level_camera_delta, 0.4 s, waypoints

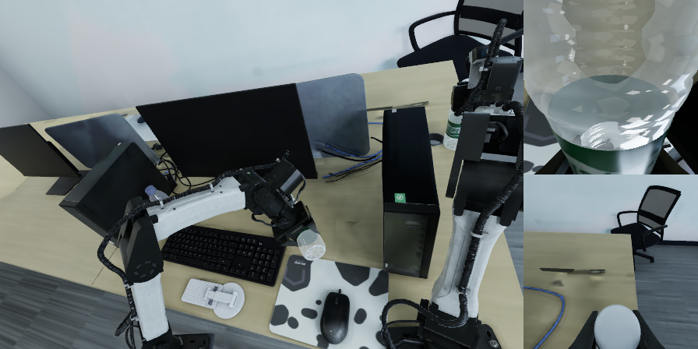R 411 502 678, 21 28 94, 97 1 -22, 31. L -85 630 393, 35 93 -9, 91 -32 25, 57. Camera 710, -23 67 71, 95 32 0

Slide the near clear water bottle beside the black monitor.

R497465496500500500469 L395473533522498496459
